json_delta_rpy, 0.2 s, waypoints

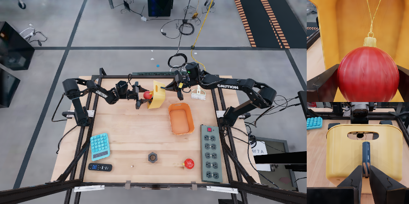R 168 -73 187, -3 89 -45, 100 3 -1, 9. L 162 48 99, 11 -95 -28, -99 -11 -1, 60. Camera -254 1 924, 41 1 -91, 1 -100 -1

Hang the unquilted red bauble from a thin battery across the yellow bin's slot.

{"right": {"position": {"x": -0.3, "y": 0.1, "z": 0.3}, "rotation": {"roll": 0.1, "pitch": 0.0, "yaw": 0.0}, "grip": 0.00}, "left": {"position": {"x": 1.2, "y": -5.9, "z": -0.1}, "rotation": {"roll": -1.0, "pitch": 0.1, "yaw": 0.3}, "grip": 0.24}}
